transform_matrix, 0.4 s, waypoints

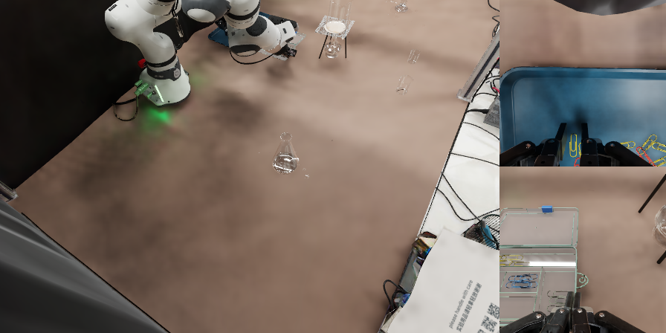R 286 -106 22, -1 65 -76, 100 1 0, 3. L -42 -83 20, 1 2 -100, 6 100 2, 20. Camera 845 -1142 900, -36 44 -82, 83 55 -7
right matrix: -0.005 1.000 -0.007 0.286 0.764 0.008 0.646 -0.106 0.646 -0.002 -0.764 0.022; gripper: 0.003
left matrix: -0.998 0.061 0.009 -0.042 0.061 0.998 0.015 -0.083 -0.008 0.016 -1.000 0.020; gripper: 0.020

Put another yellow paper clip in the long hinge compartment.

right matrix: -0.009 1.000 -0.005 0.287 0.764 0.010 0.646 -0.106 0.646 0.002 -0.764 0.024; gripper: 0.000
left matrix: -0.998 0.068 0.006 -0.041 0.068 0.998 0.007 -0.086 -0.006 0.007 -1.000 0.016
